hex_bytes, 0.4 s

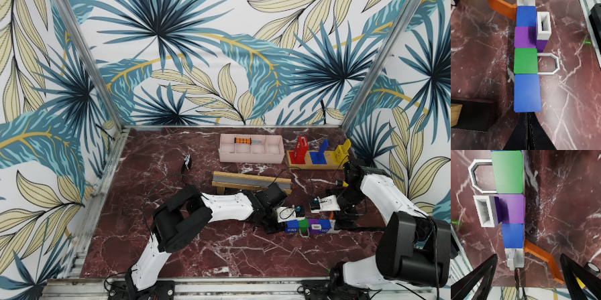R 395 788 347, -7 100 -2, 0 2 100, 92. L 219 829 325, 61 79 -1, -1 0 -100, 3. Camera 865, 1 77 63, 100 -1 0

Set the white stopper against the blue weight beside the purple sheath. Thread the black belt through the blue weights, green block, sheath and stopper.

7FA8018067FD7EE7FA01380B80180D8048067EFFFF
